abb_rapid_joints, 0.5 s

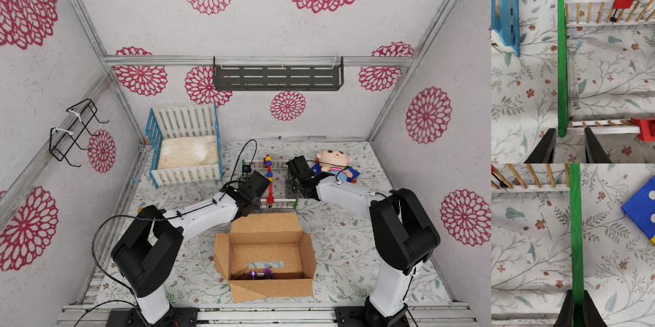R joints 26 111 72 -23 14 23, 425 -135 61, 54 0 -84, 0 -100 0, 9. L joints -42 105 70 -25 -24 -33, 370 59 97, 62 -1 -78, -4 -100 -2, 28. Camera -57 52 803, 64 1 -77, -1 -100 -1
T_ROB_R: MoveAbsJ [26.4,110.7,72.2,-22.8,14.0,23.1], vmax, fine, tool0;
T_ROB_R: g_MoveTo 9.5;
T_ROB_L: MoveAbsJ [-42.0,104.6,69.7,-24.6,-23.6,-33.4], vmax, fine, tool0;
T_ROB_L: g_MoveTo 28.0;

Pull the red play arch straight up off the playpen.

T_ROB_R: g_MoveTo 0.0;
T_ROB_L: MoveAbsJ [-41.4,104.9,69.8,-22.8,-26.0,-34.5], vmax, fine, tool0;
T_ROB_L: g_MoveTo 27.8;
